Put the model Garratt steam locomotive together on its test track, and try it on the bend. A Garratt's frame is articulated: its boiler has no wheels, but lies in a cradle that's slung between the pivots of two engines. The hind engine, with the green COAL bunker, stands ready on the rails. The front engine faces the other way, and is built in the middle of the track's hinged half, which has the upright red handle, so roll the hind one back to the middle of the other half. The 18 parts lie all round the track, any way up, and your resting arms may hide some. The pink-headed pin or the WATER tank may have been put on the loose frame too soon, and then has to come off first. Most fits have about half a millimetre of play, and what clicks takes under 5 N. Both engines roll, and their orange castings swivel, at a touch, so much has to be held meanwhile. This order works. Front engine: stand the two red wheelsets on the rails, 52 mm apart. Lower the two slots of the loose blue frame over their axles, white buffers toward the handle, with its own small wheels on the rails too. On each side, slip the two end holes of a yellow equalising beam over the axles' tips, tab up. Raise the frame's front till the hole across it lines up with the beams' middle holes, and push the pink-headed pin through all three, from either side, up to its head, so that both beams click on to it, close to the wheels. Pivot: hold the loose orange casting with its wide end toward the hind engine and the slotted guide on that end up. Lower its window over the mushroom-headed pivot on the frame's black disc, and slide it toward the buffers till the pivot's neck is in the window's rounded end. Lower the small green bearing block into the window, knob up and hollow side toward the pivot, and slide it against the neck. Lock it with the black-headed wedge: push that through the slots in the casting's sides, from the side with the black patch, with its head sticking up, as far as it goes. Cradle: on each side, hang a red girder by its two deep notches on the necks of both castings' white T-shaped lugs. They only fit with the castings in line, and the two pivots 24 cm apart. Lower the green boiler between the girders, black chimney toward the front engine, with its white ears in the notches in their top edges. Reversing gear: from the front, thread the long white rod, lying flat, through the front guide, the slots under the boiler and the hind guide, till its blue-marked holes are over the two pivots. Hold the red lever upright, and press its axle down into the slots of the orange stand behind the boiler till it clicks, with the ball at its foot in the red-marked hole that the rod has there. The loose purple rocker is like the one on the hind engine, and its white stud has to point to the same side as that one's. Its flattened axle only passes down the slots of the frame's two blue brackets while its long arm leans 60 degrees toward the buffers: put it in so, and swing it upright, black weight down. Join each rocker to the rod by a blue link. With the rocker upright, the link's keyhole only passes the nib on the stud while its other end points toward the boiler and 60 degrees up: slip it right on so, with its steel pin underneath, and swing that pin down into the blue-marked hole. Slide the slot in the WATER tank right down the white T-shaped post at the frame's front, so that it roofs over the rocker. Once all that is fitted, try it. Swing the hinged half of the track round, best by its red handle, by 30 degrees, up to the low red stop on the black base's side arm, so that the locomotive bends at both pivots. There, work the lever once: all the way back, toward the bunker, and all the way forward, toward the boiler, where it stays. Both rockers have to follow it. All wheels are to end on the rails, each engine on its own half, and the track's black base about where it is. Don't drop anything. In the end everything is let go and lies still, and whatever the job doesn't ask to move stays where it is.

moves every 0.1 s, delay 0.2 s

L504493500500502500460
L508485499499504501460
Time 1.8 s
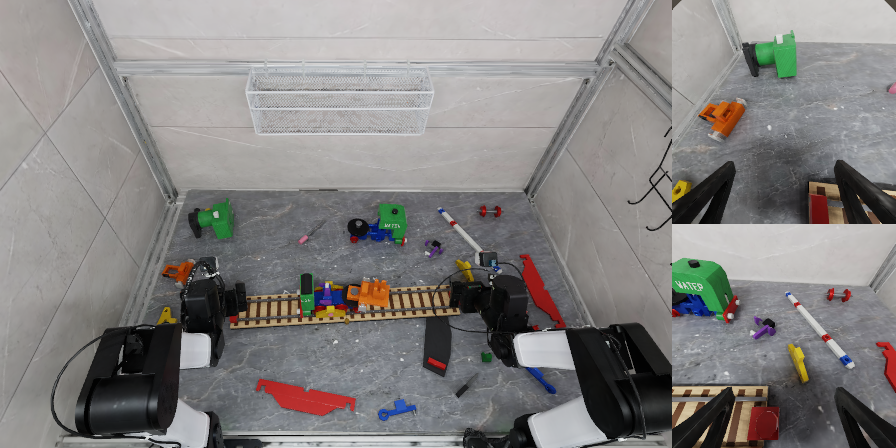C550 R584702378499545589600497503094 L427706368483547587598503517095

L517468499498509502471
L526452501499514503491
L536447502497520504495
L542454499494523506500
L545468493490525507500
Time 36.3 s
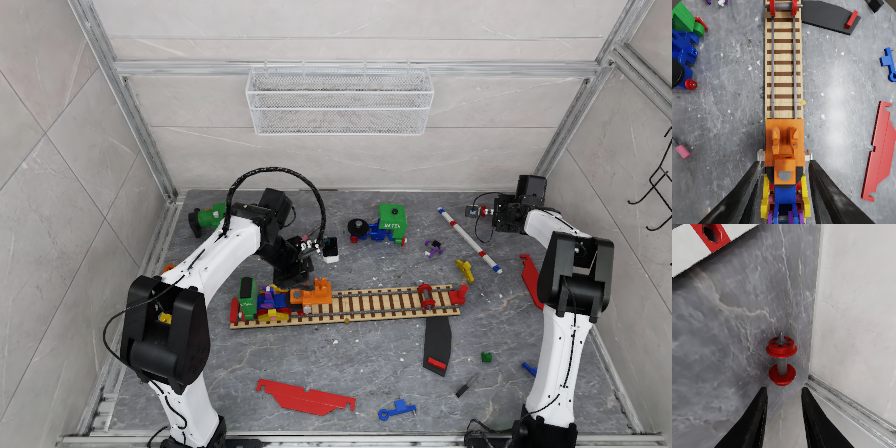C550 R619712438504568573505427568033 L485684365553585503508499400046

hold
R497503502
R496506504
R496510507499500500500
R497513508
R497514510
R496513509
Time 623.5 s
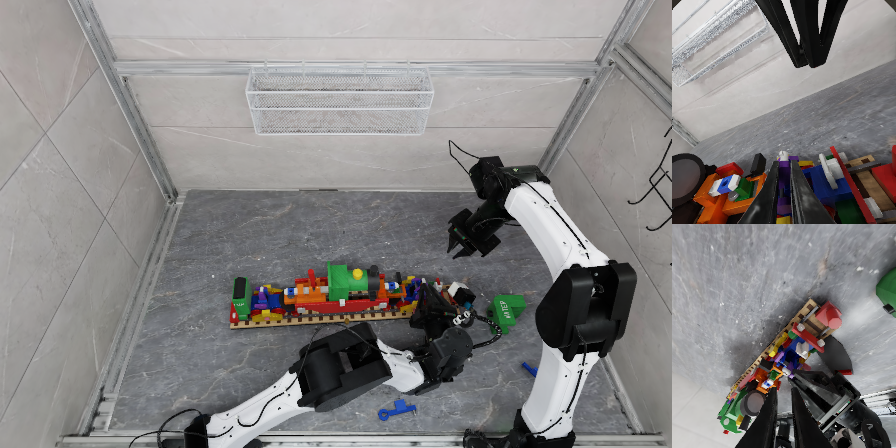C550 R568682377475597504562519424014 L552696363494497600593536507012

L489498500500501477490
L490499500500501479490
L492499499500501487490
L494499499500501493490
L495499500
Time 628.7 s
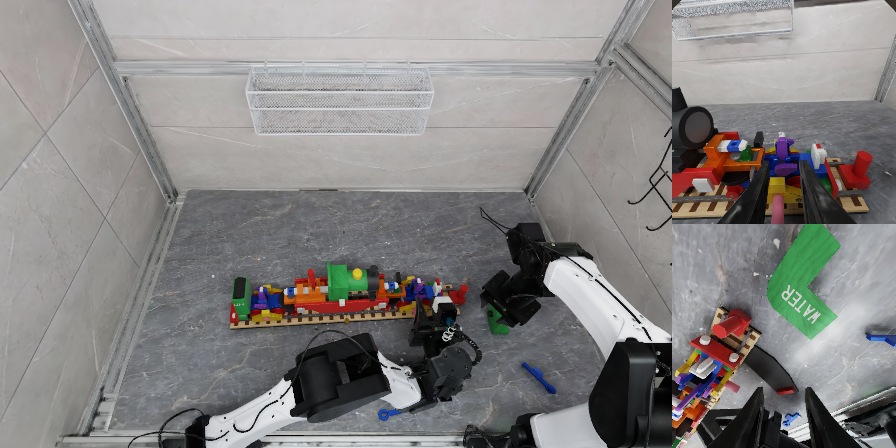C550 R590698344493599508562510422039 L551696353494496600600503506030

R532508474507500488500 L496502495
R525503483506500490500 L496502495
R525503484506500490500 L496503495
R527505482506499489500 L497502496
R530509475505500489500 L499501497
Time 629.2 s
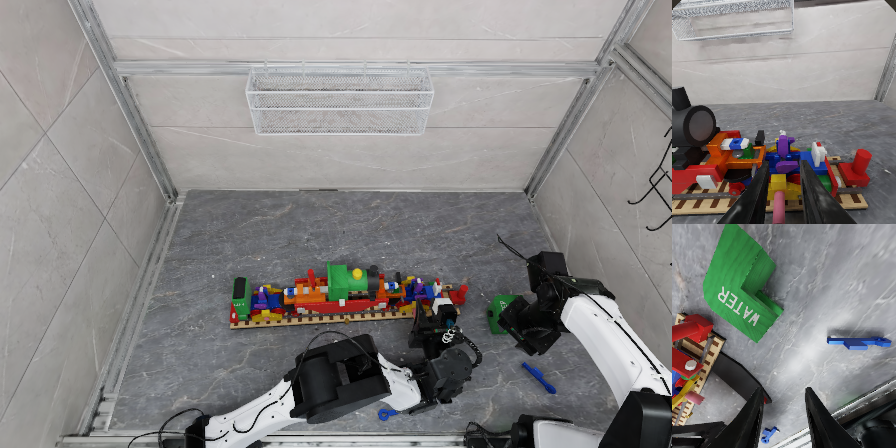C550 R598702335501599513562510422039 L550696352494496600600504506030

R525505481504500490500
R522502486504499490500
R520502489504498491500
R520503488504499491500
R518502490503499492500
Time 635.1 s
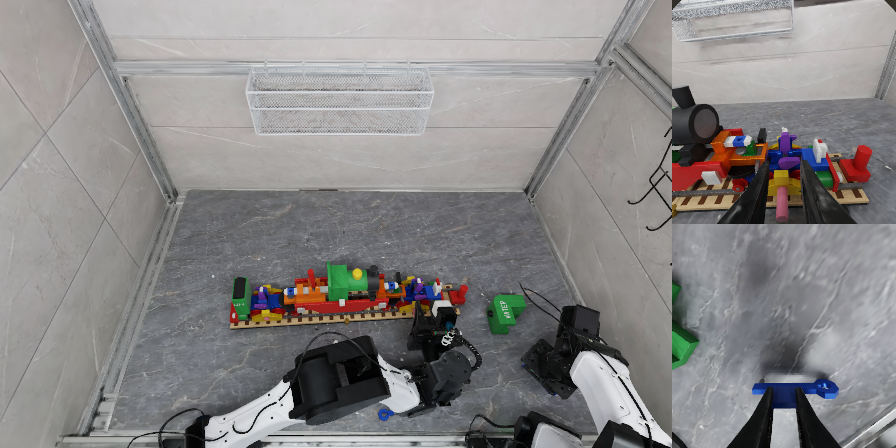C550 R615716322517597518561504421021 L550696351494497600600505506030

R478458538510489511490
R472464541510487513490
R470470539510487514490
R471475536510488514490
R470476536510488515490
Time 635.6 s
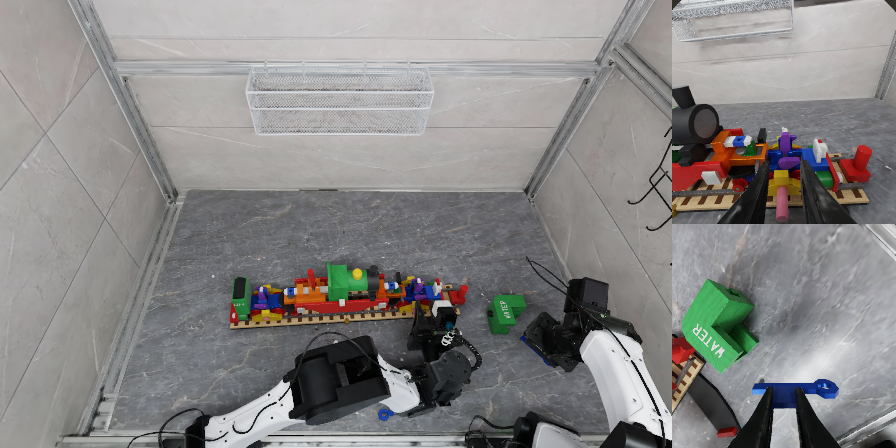C550 R610703336506595530569518430021 L550696351494497600600505506030

R469474539511488515490
R469474539511488514490
R467473540513487514490
R466472541514487514490
R467473539513488514490
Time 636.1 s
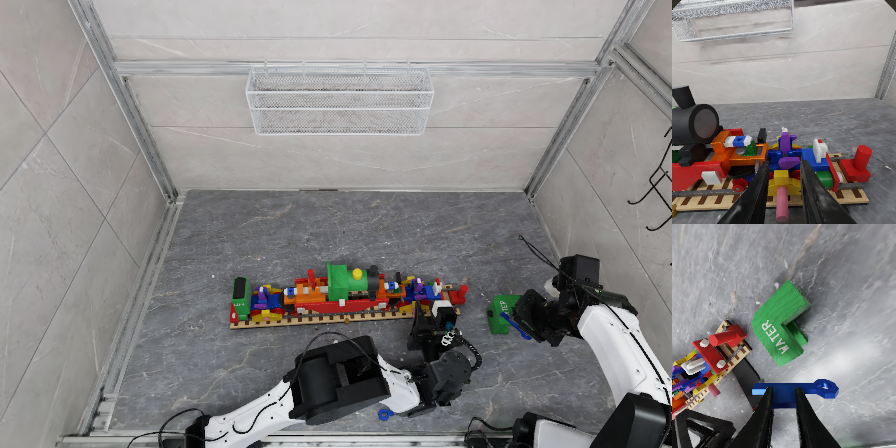C550 R600698348487592536574534441021 L550696351494497600600505506030

R466472539513488514490
R464472540513487515490
R460472539514486516490
R458472539514485517490
R462473533513487516490
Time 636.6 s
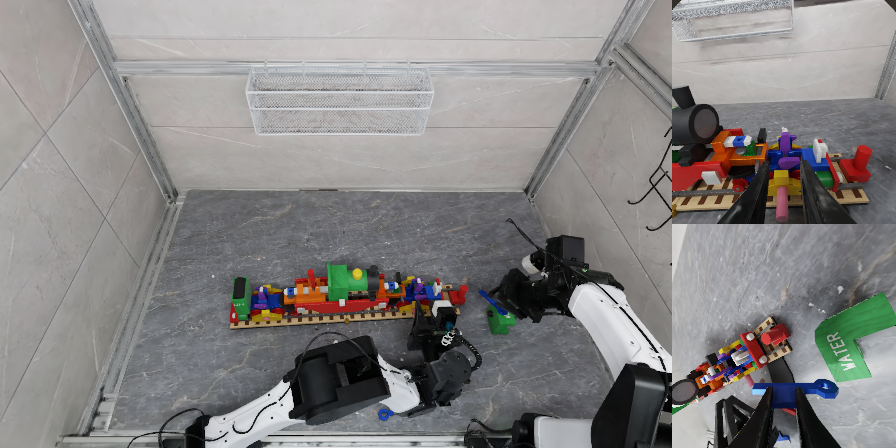C550 R588693360467586540575549456021 L550696351494497600600505506030

R461473533513486516490
R458472532513485517490
R461474528512487515490
R459475527512486516490
R456475526512485518490
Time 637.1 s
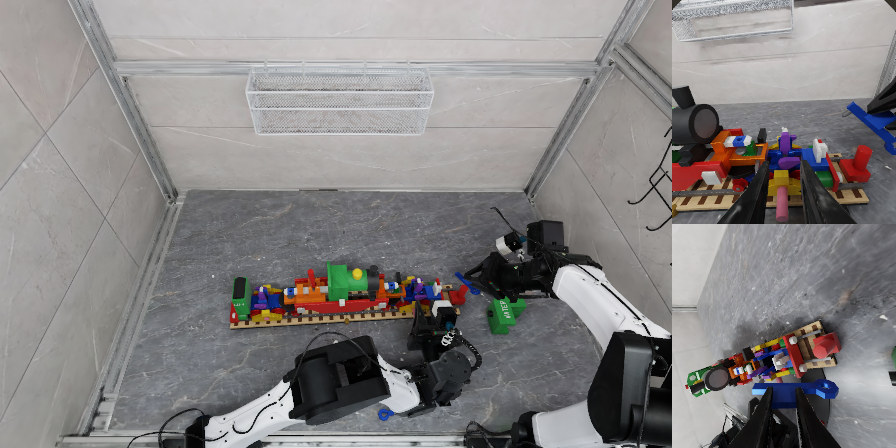C550 R574690369448576540572564472021 L550696351494497600600505506030

R462476523511486516490
R459477522511485517490
R459478520511484517490
R461478518511485516490
R464482513510486515490
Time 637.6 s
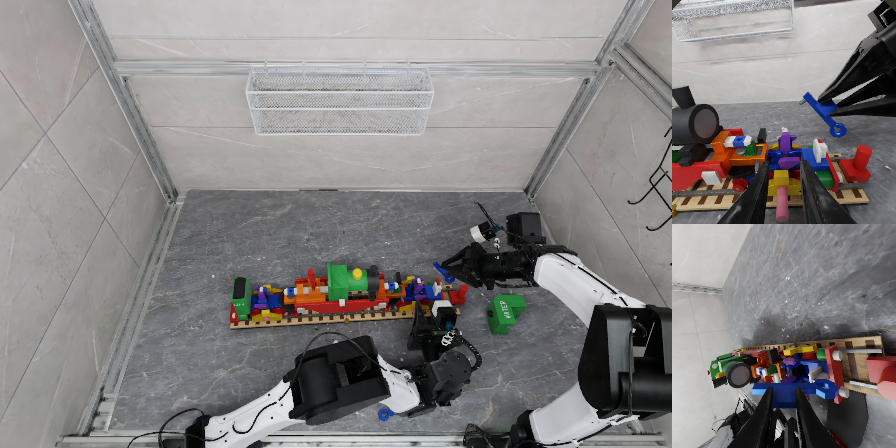C550 R561689376432564535564575486021 L550696351494497600600505506030

R469482509509488514490
R472483508509489513490
R475485506508490512490
R481485505506492510490
R484485501505493508490
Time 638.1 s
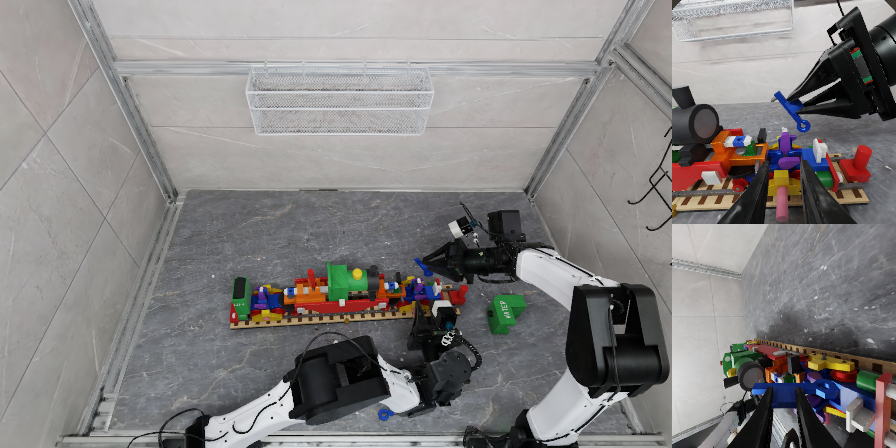C550 R551690378421554530556583498021 L550696351494497600600505506030

R486487497505494507490
R486488495505494507490
R487490492504494507490
R489491489502495507490
R491489489502495506490
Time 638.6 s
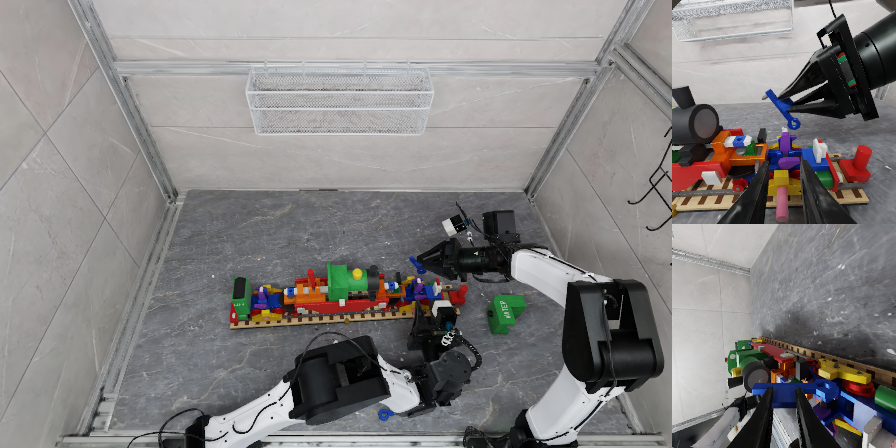C550 R549689378419551528553585502021 L550696351494497600600505506030

R492487491503496505490
R492485494503496505490
R492484494504496505490
R492484495504496505490
R492484495504496505490
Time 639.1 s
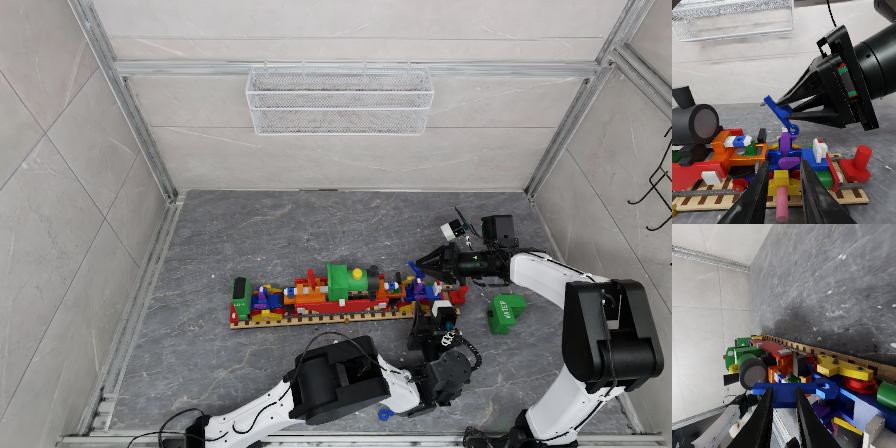C550 R548691377418550527553585501021 L550696351494497600600505506030

R493485496503497504490
R495489497502498503490
R498494498
hold
hold
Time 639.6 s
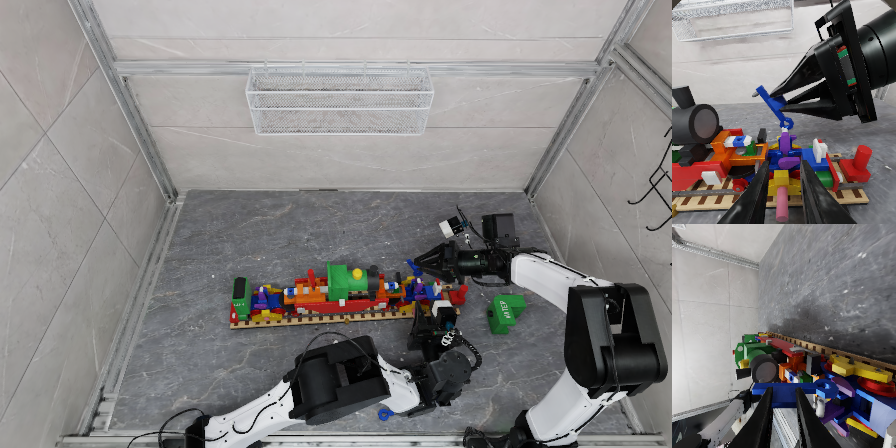C550 R546686375415546526549587506021 L550696351494497600600505506030

hold
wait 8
R500502497
R499502494500499498490
R499501495
R499498497
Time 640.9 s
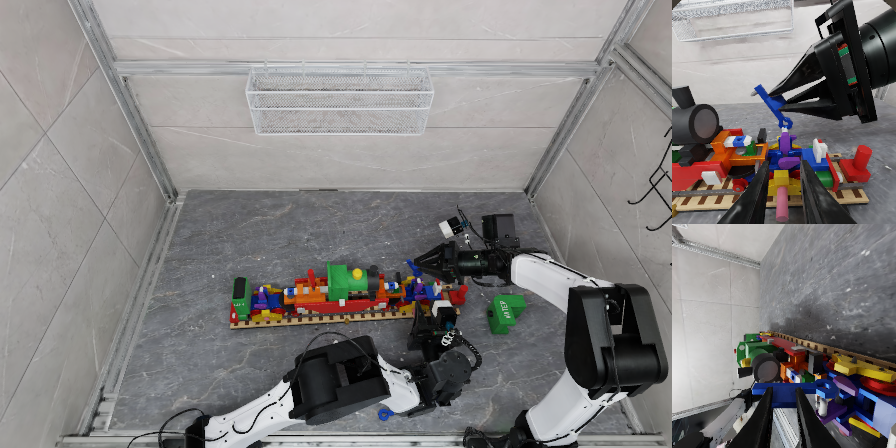C550 R546687374415546525548587505021 L550696351494497600600505506030

R499498498
hold
hold
hold
hold
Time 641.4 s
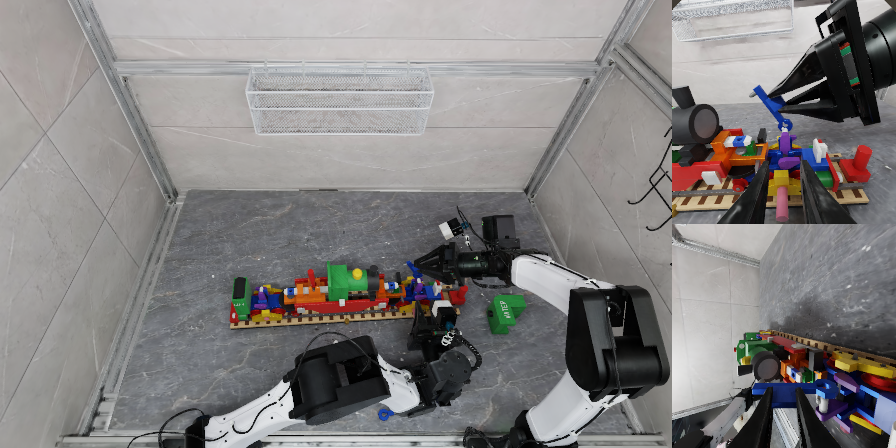C550 R546686374415546525548587505021 L550696351494497600600505506030

hold
hold
hold
hold
hold
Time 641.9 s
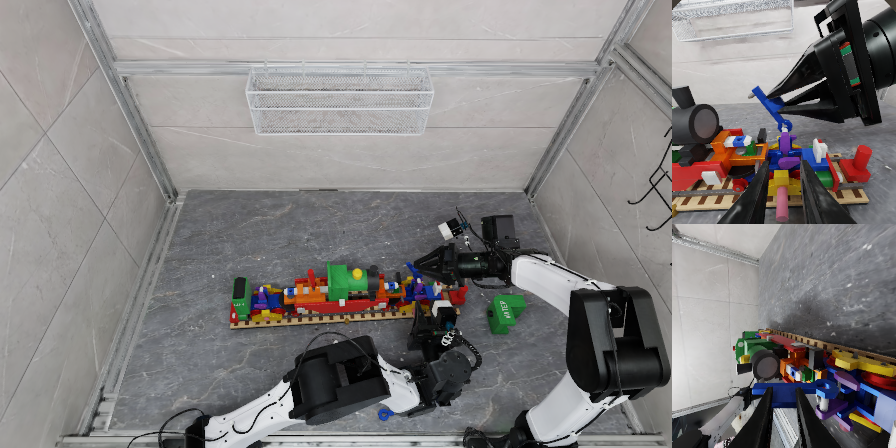C550 R546687373415547525550587506022 L550696351494497600600505506030

hold
R500499498498500502490
R501499495495500503490
R501499493494500504490
R502498491493499505490
R501497489492499506490
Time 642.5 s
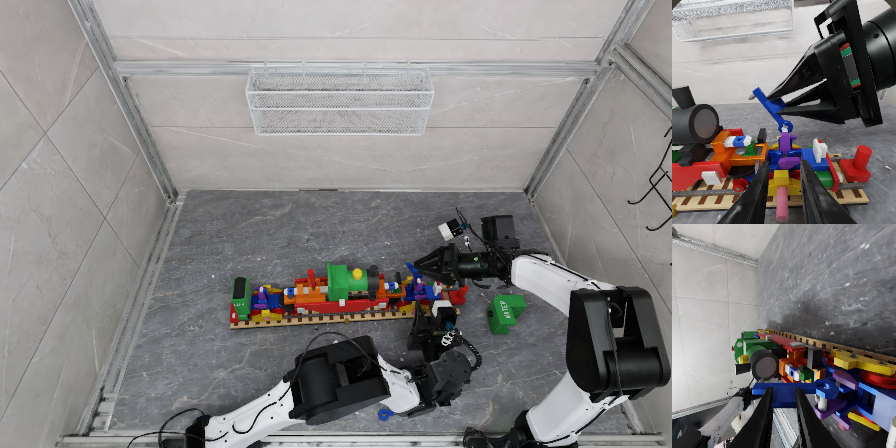C550 R546687373415548524550587504022 L550696351494497600600505506030

R501497489493499506490
R502498489492499506490
R502499491493499505490
R501499493494499505490
R501499495496500504490
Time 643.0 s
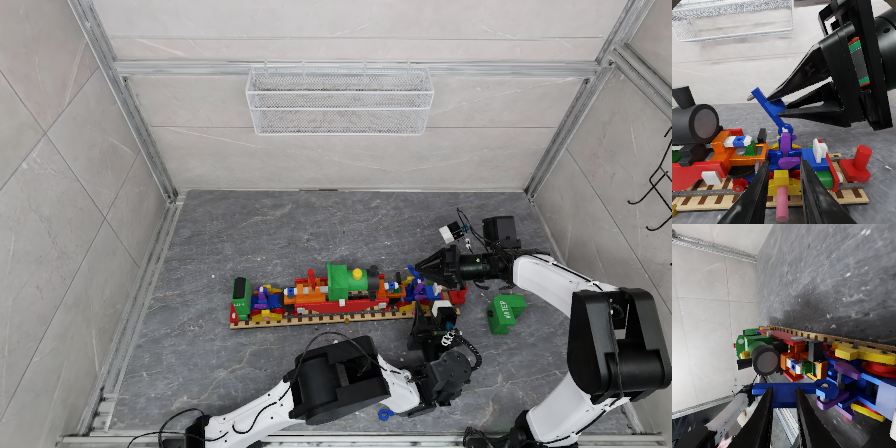C550 R546687371414547522548588501022 L550696351494497600600505506030

R501499496496500504490
R501499496497500504490
R500499496497500503490
R500499497498500503490
R499499498
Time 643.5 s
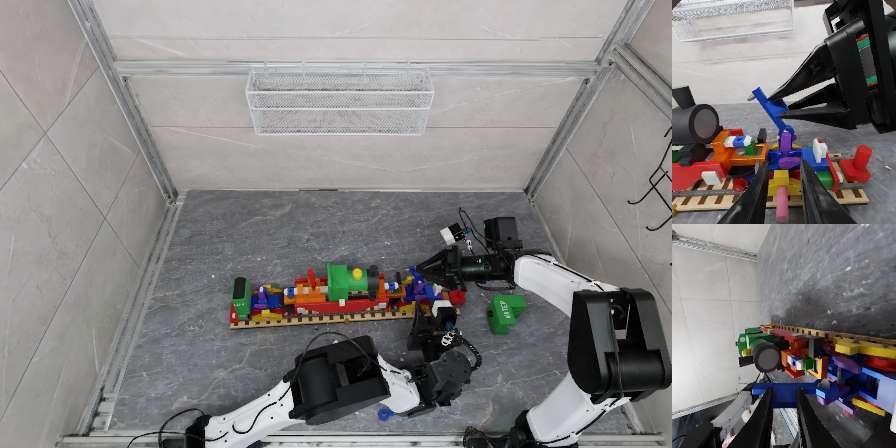C550 R547687370413546521546589498022 L550696351494497600600505506030

hold
hold
hold
hold
R499502500501500494490
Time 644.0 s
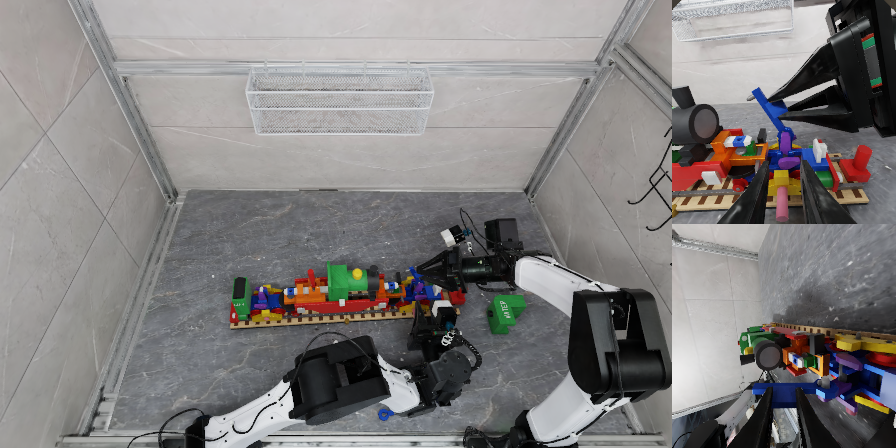C550 R547687369413545520545589497021 L550696351494497600600505506030

R498505499502500488490
R497506499502500483490
R497506499503501480490
R497507500502501477490
R497508500501502475490
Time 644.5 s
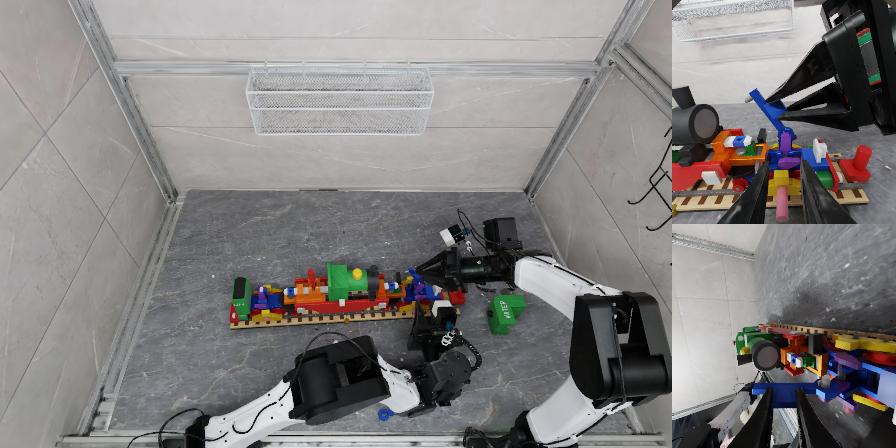C550 R546687369417551521552585500021 L550696351494497600600505506030

R497509500500502473490
R499509500499502472490
R501509500499503473490
R503509500499503474490
R504510500499503474490
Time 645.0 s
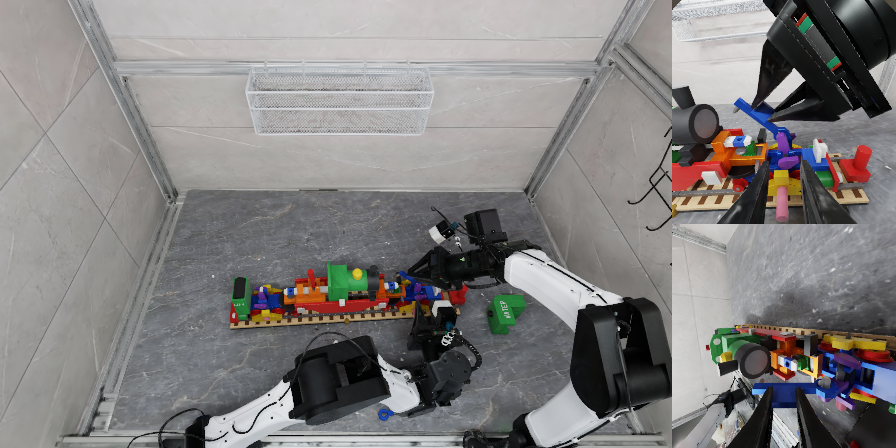C550 R542688369433570523572569502021 L550696351494497600600505506030

R504510500499503473490
R504511501499503472490
R504511502499503472490
R505510502499503474490
R506510503499504476490
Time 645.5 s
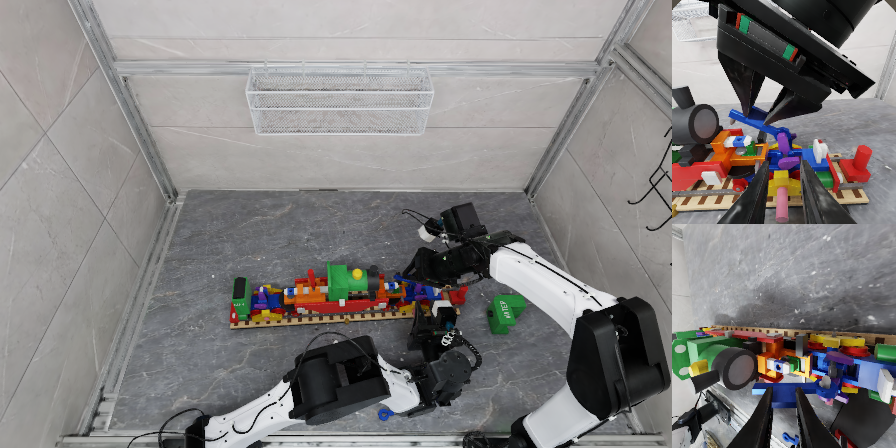C550 R541690368454585525588547504021 L550696351494497600600505506030

R507509503499504480490
R507508503499504482490
R505506503499503484490
R503506504500502486490
R504505504500501489490
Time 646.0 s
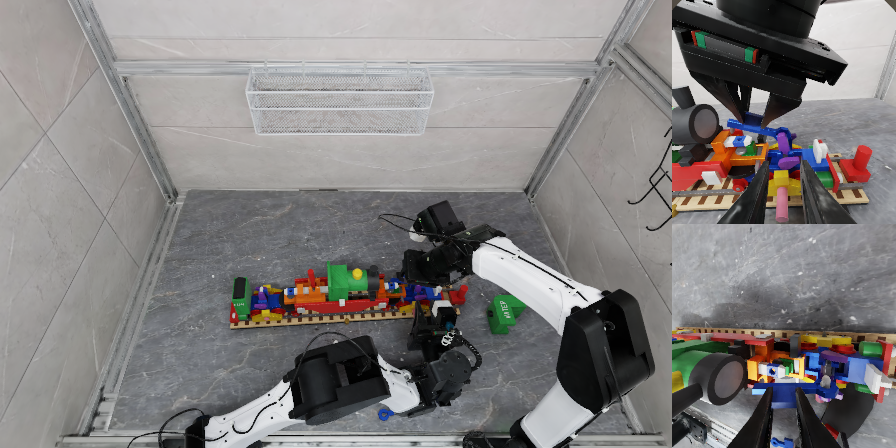C550 R540692368470592526595530504022 L550696351494497600600505506030

R505504504500501491490
R505503504499502492490
R505503504499502493490
R504503504500502493490
R504503504500501493490
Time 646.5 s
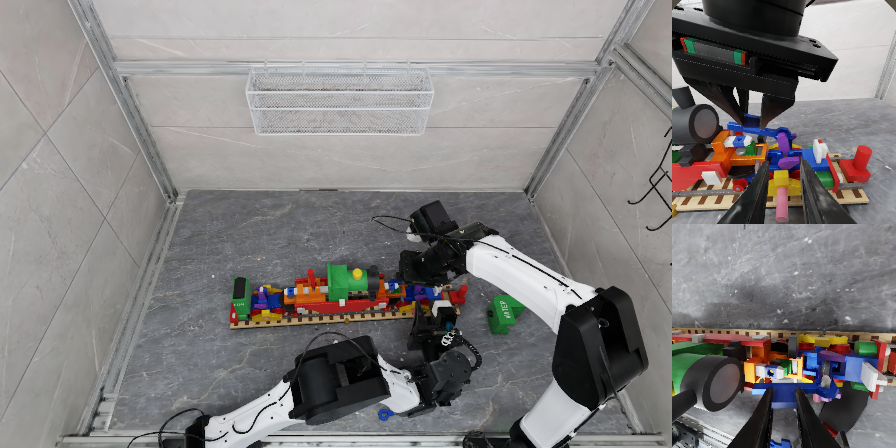C550 R540693368474593526596526504022 L550696351494497600600505506030

R504503503500501494490
R504502503500501496490
R503502503
R502501502
R500500502
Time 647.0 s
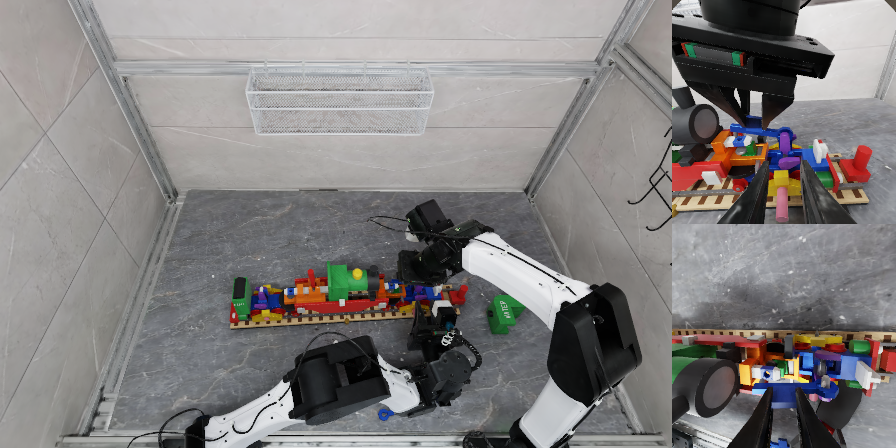C550 R541693368479594526598521504021 L550696351494497600600505506030

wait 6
R501501501500501498490
R502502500500502495490
R502503499500502494490
R502502498500501494490
R502502499500501494490
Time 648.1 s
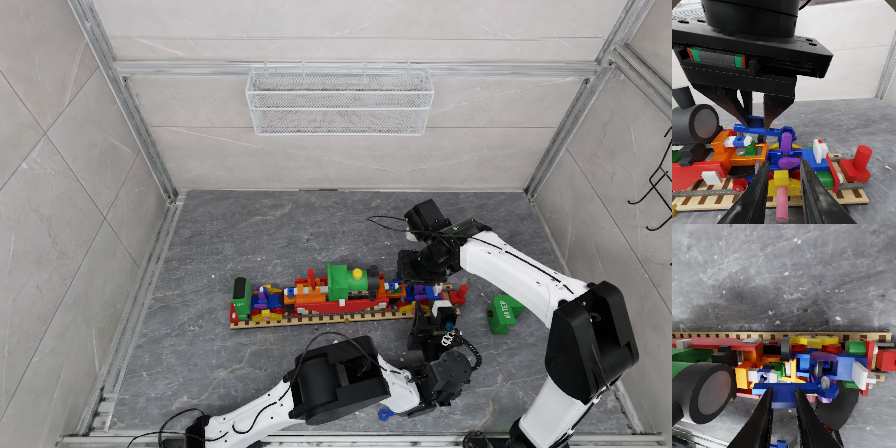C550 R541694369483595526598517502021 L550696351494497600600505506030

R502502499500501494490
R502503499500501493490
R503503499500501492490
R503503499499501492490
R502503499500501492490
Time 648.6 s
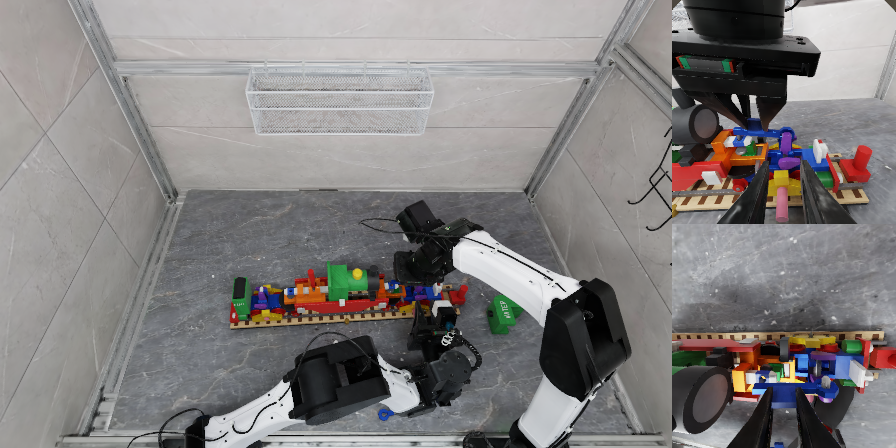C550 R541694369489596527599511502021 L550696351494497600600505506030

R501502499500500493490
R499502499500500495490
R500501500500500496490
hold
R502501499
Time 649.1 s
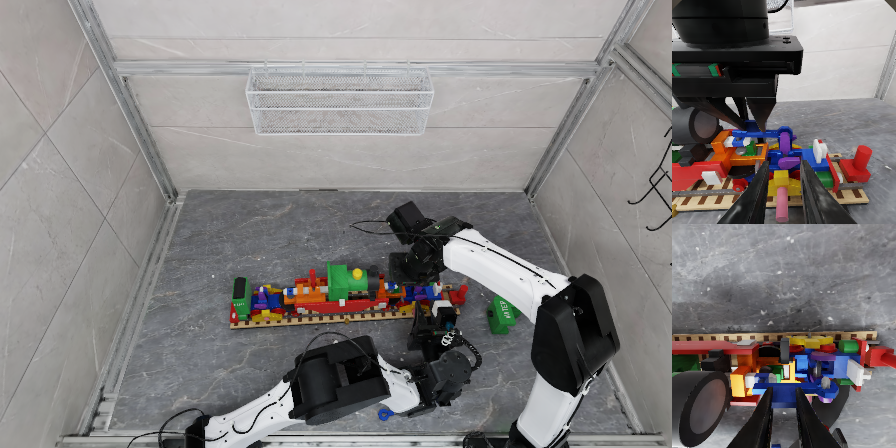C550 R540695369495596526600504503021 L550696351494497600600505506030

R502501499
R502500500
R502501500
hold
hold
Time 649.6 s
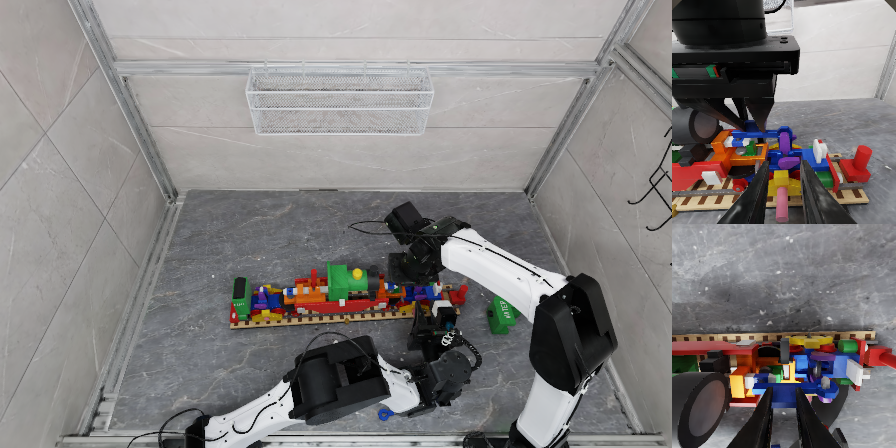C550 R540695369496596527600503503021 L550696351494497600600505506030

hold
hold
hold
hold
hold
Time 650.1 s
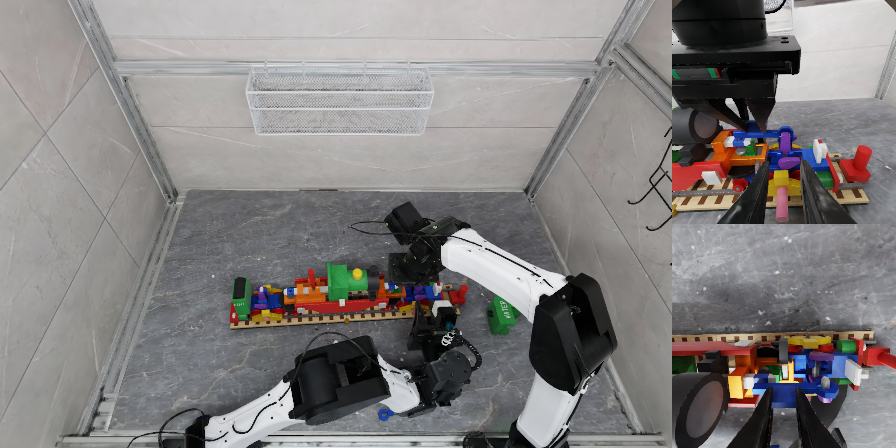C550 R541695369497596527600502503021 L550696351494497600600505506030

R500500500500500500516
R501500500500500500516
R501500500500500500512
hold
hold
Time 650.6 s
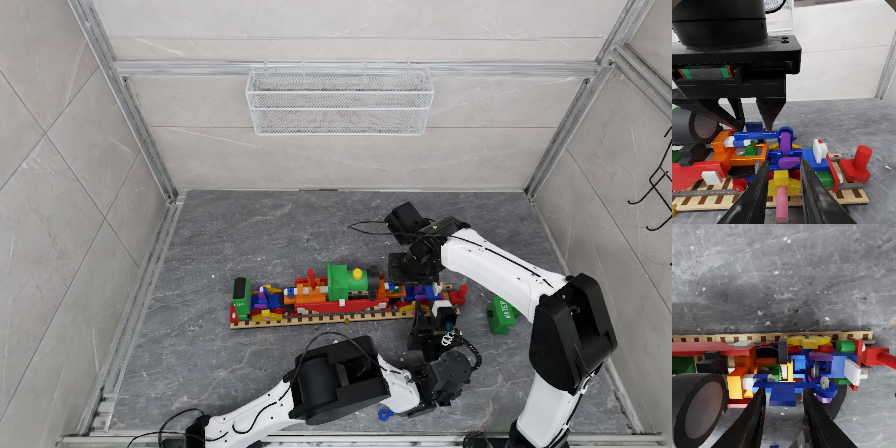C550 R541695369497596527600502503036 L550696351494497600600505506030

hold
L493497497498500500500
L487494494
R499499499 L474487489496500500500
R499499498 L467480486495500498500
R499498498 L466480486494499498500
R500495497 L464482487493499497500
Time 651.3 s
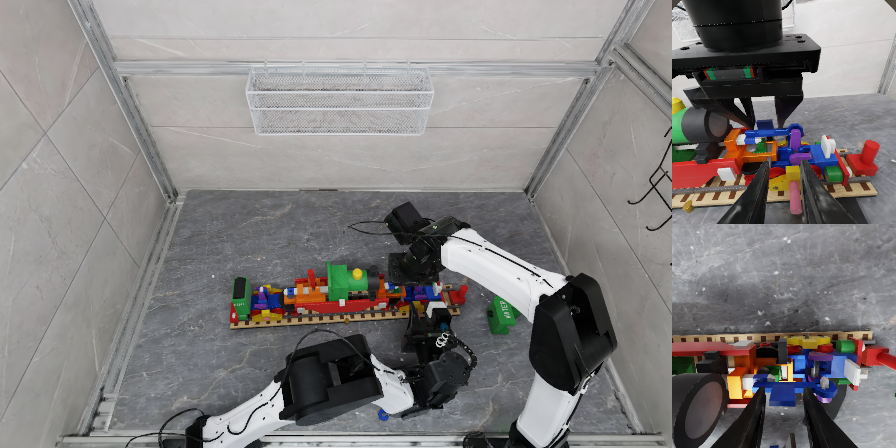C550 R541695369497596527600502503036 L544693348495500600600507505030

R500491497 L460490488491499500500
R500487496 L455496488490499503500
R499487497 L467502492492500503500
R499483497 L466503493491500503500
R499480496 L462503494490500504500
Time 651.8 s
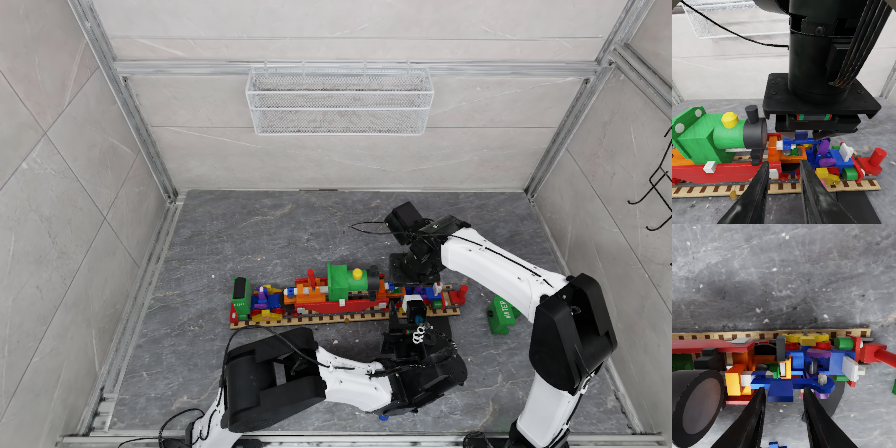C550 R541695368498597525600501502036 L531682343495509599600501505030

R499475495 L454498494488499504500
R499478496 L464496497491499502500
R501477493 L463496498490499502500
R502475490502499502500 L458500499488499504500
R502475491503498502500 L461502500489499505500
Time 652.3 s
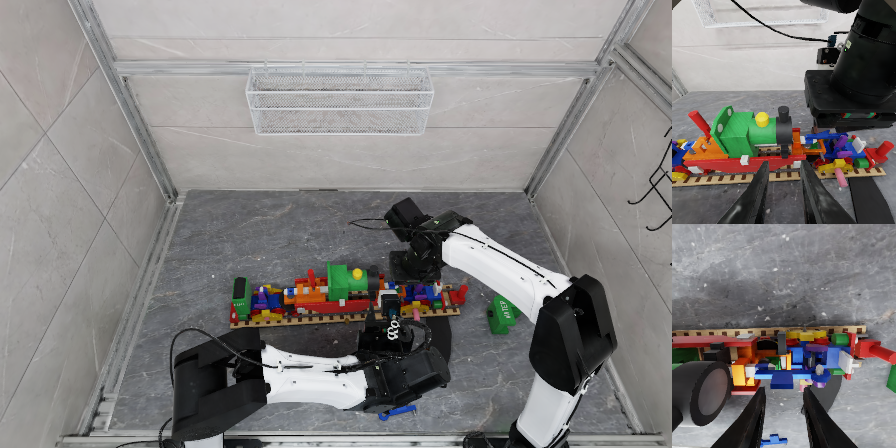C550 R541692367499597524600501503036 L520678340497520598600500503030

R504475485503495502500 L459497502488499504500
R506478479502493501500 L458497502486499504500
R509481473501490500500 L452498503484499504500
R511490464499485498500 L451497507482499504500
R512497458498482497500 L451499509480500504500
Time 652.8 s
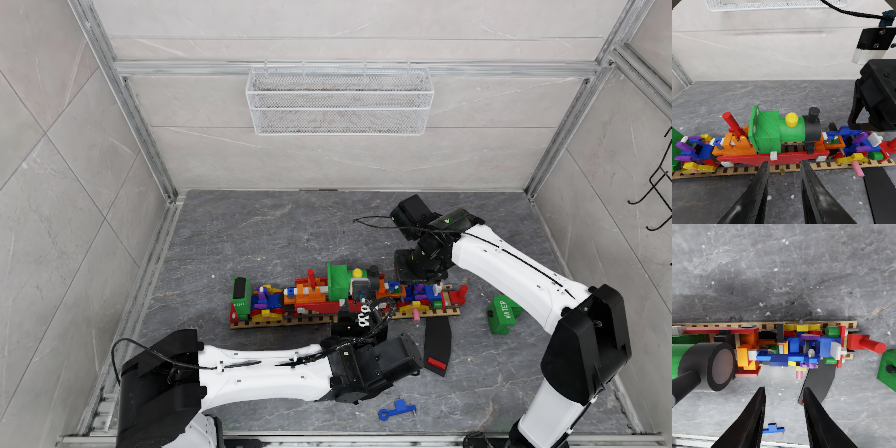C550 R543684363497596527600502506036 L506672340497534594600499503030

R509500460497481497500 L458504509480501506500
R506501458497478498500 L467507515479503506500
R504503457497475498500 L476508521478504505500
R503507453497473497500 L488506524481504503500
R501507453497471497500 L498505521485505502500
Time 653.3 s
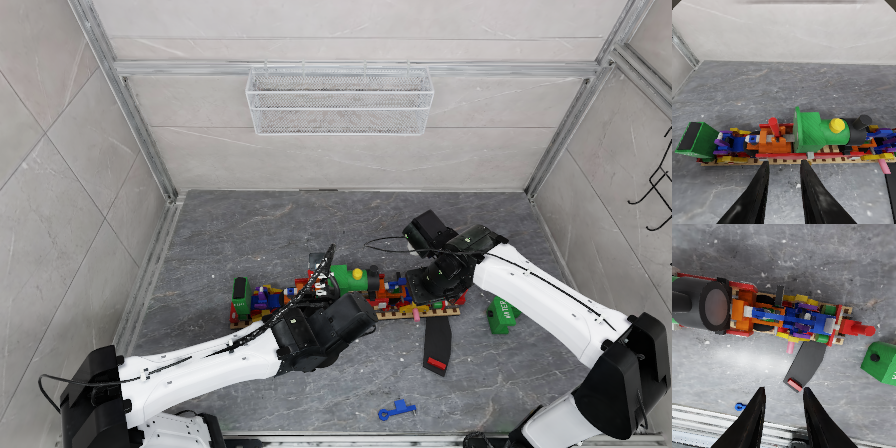C550 R547684349496597524596497527036 L488670347494555584600500507030

R499508458497473497500 L506508511490506503500
R499508462497475497500 L506510505493505503500
R498511463496475497500 L504507502496503503500
R497512461496473497500 L502503503
R496513460496472497500 L501502504
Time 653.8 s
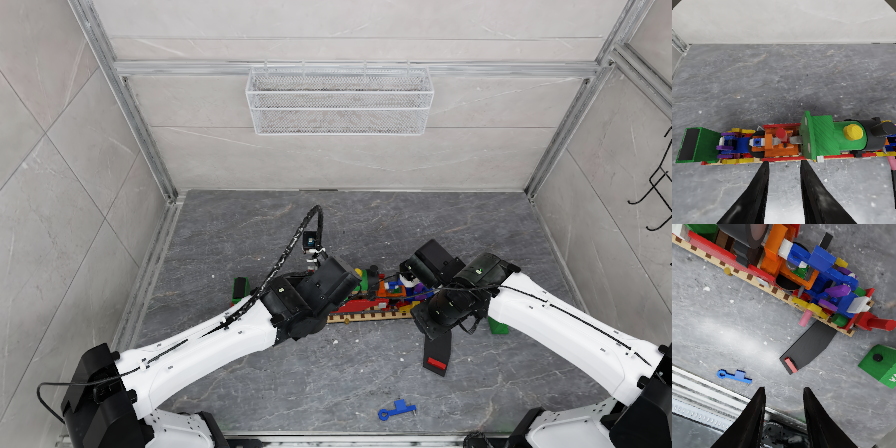C550 R547687335494598521583493555036 L487670351497564576600500503030

R495514460495472497500 L501501505
R494515462495472496500 L501500505
R494516463495472496500 L500499504
R493518464495472496500 L500499502
R492518465496472497500
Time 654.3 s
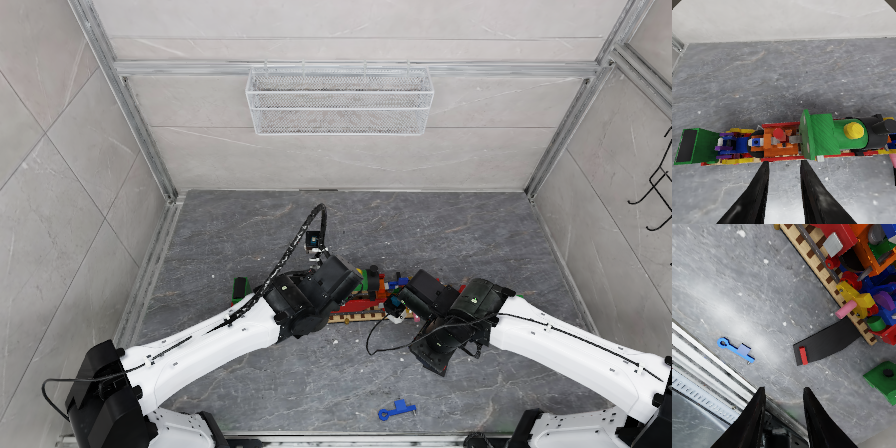C550 R544692321494599515559491580036 L488671352497565576600502502030

R489518468496473497500
R487518470496473498500
R484520473496473498500
R484524474495473497500
R481527475495472496500
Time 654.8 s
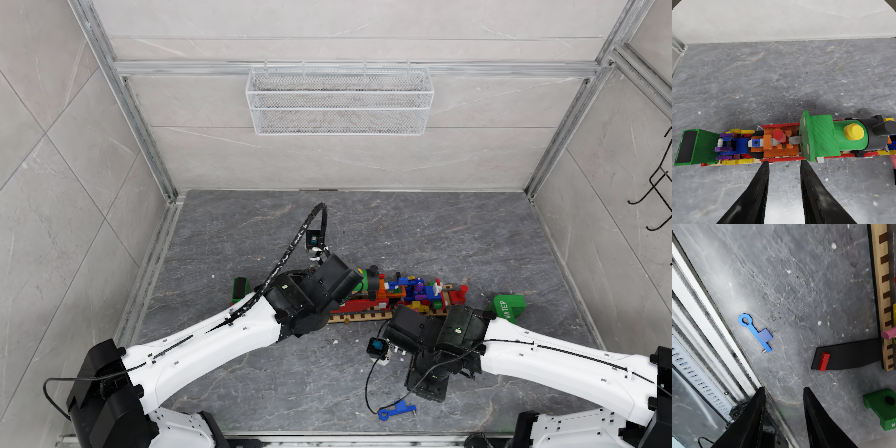C550 R539697309496599511529491595036 L488671352497565576600502502030

R480527478495473497500
R486520484496480498500
R487518489496484499500
R487516492496486499500
R486516492496486499500
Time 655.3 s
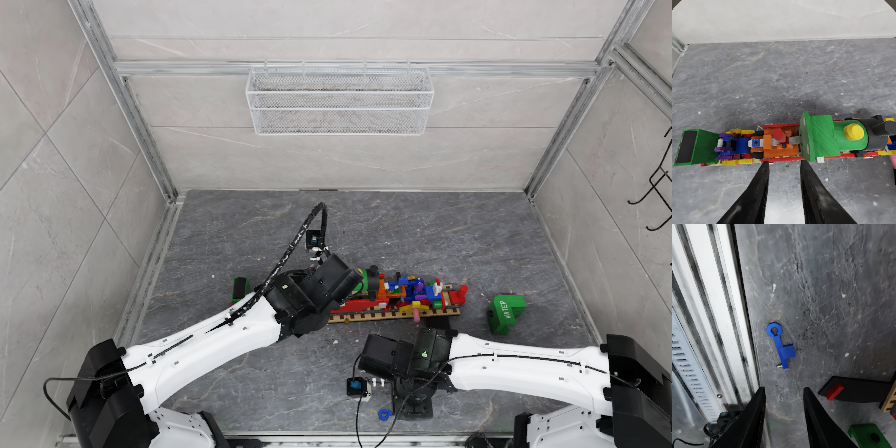C550 R533705303498600507501493600036 L488671352497565576600502502030

R486513492496487500500
R486508493497490501500
R486505495497491502500
R487504496497493502500
R489505496497493501500
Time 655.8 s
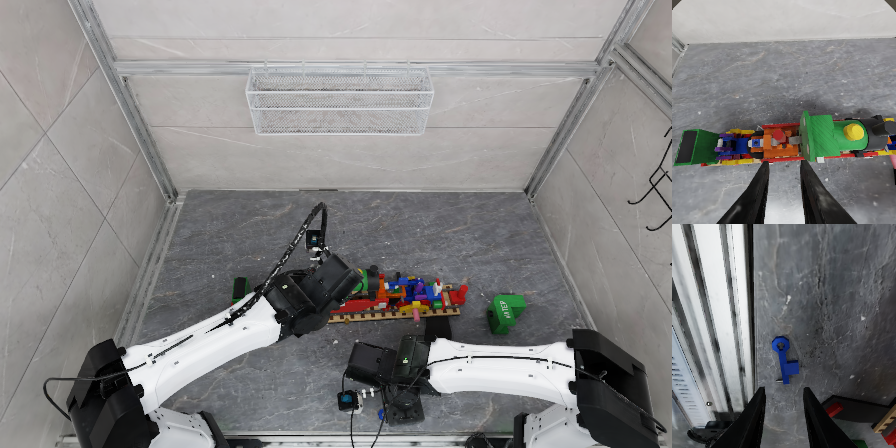C550 R529711302501600506489495599036 L488671352497565576600502502030

R489505496497493501500
R490505496497494501500
R492503495497495501500
R495501495497496501500
R496499494497497501500
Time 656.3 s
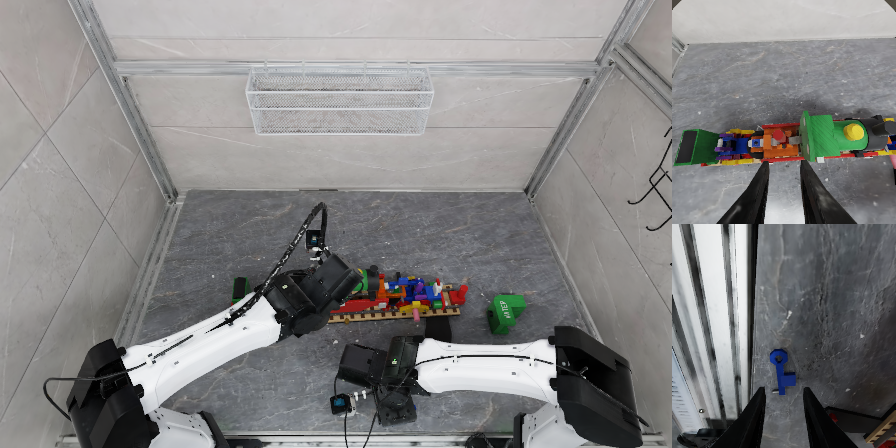C550 R526713302501600505484495599036 L488671352497565576600502502030

R497500495497497501500
R497500494497497501500
R497500494497497501500
R498500495497498501500
R498500497
